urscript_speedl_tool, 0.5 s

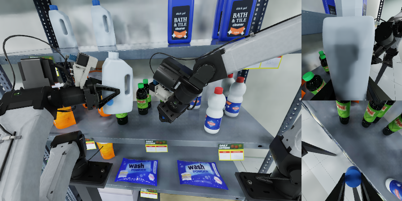R 39 273 407, -33 81 49, 72 -11 68, 33. L -128 147 391, 85 8 52, 52 4 -86, 51. Camera 420, -2 45 90, 100 5 0

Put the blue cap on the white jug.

speedl(in_tool([0.009, -0.028, -0.042, 0.14, 0.04, -0.25]), a=5) # right
rq_move(255) # right
speedl(in_tool([-0.112, -0.044, 0.028, -0.22, -0.07, -0.02]), a=5) # left
rq_move(227) # left
